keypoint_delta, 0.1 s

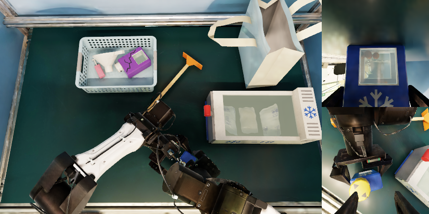R 68 660 40, -16 86 48, 74 -22 63, 54. L 53 782 45, 64 59 -50, 61 1 79, 92. Camera 853, -1 96 29, 100 1 0

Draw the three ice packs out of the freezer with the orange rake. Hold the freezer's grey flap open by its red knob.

R492501517553492553553466520 L489480510506494505502496497
